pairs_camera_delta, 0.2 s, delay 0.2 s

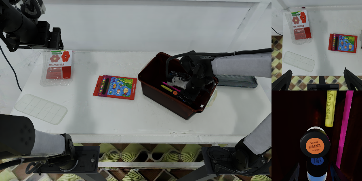R 221 39 741, -12 52 85, 58 -66 48, 52. L -279 -137 498, -1 11 99, 100 3 0, 92. Camera 654, 2 -58 -82

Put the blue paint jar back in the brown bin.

R: position x=-2 y=-2 z=-1 rotation rx=+0.2 ry=+0.0 rz=-0.5 grip=+1 | L: position x=+0 y=+0 z=+0 rotation rx=+0.0 ry=+0.0 rz=-0.1
